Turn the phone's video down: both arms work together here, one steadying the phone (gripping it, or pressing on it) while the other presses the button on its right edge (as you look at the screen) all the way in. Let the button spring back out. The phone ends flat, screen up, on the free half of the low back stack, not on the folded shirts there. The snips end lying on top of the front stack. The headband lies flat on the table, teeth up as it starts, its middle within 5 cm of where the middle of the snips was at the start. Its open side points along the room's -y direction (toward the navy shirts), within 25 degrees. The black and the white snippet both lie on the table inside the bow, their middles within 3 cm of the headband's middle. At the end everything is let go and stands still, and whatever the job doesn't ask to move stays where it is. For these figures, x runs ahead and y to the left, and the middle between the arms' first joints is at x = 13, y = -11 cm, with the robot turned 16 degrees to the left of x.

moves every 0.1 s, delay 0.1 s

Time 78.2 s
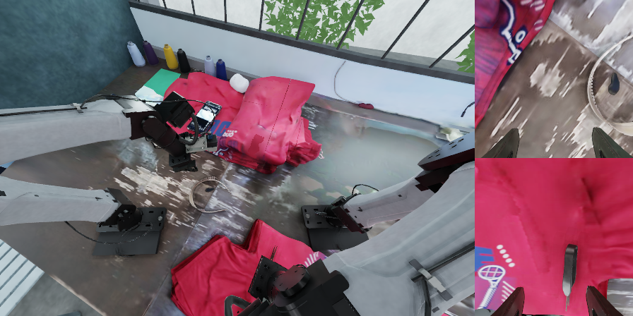C561 R522615232504600495412506547057 L465623315528596506519500402070

R505523508503501495500 L470499525502496492500
R506521507503501495500 L468500522502496492500
R507519507503501495500 L466501520502496491500
R507518506503501496500 L466502518502496491500
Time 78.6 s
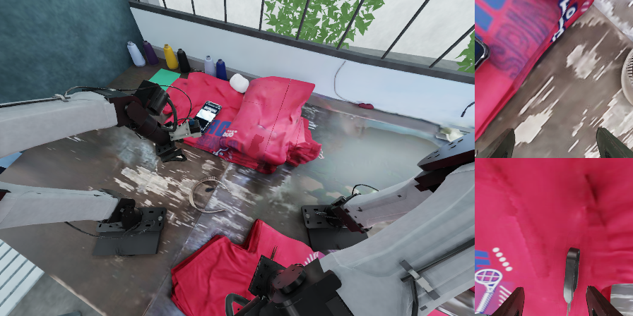C561 R522617232504600495412506547057 L454621325534593511529501404076

R507517505503501496500 L466504516502497491500
R508515505503501496500 L466506515501497491500
R508514505503501496500 L467508515501497492500
R509514503503501496500 L470509520501496492500
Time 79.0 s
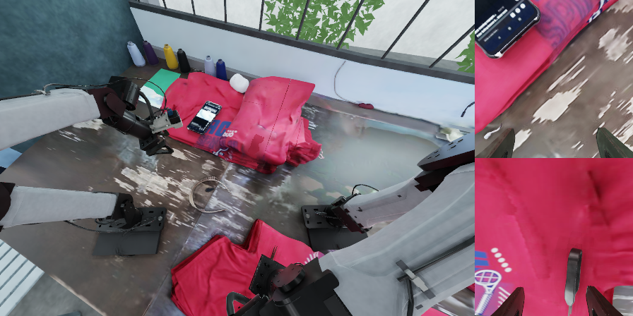C561 R523618232505600496412506547057 L441621331539590517537501407076

R510513502503501496500 L472507527503496491500
R510512502503501497500 L473506531503495491500
R511513502503502497500 L476516527503494490500
R511512502502502497500 L479525524504492490500
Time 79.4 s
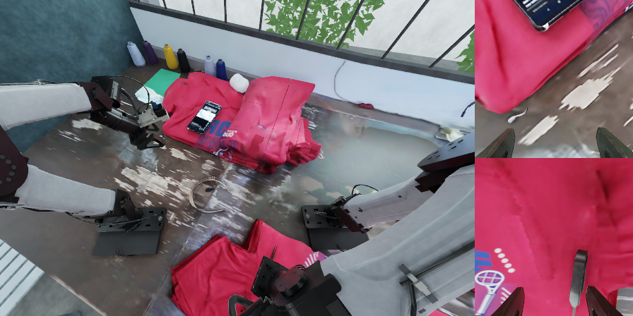C561 R524618232505600496412506546057 L430623340543587523544502410076

R509511503502502497500 L487524514502494491500
R509510502502502498500 L496524500498497492500
R511510501502502498500 L502525492496499494500
R512511501502501498500 L503523489495499495500
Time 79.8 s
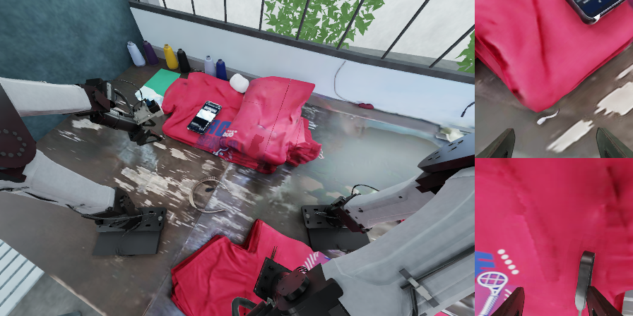C561 R525619231506600497412507547057 L425627348546583531548506413076

R512511501 L503519488494499495500
R511510501 L502515489495499496500
R511509501501502498500 L502514489495499496500
R508507503501502498500 L501514489495499496500
